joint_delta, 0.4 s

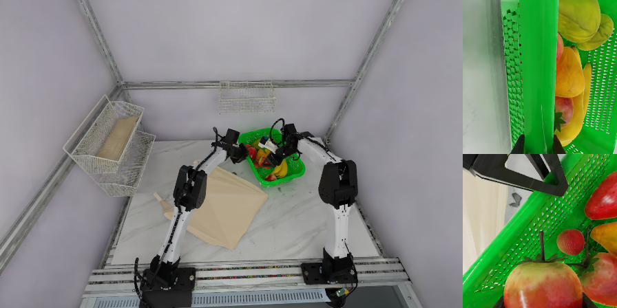R joints 11 126 110 -55 -32 -39, 473 -122 120, 17 57 -80, 84 -51 -19, 50. L joints -26 141 124 -32 22 -56, 534 -31 96, 37 -60 -71, 20 -69 69, 18. Camera -123 75 860, 66 -2 -75, -3 -100 0

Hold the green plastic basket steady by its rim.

R490476533463498489495 L500500500500501502496
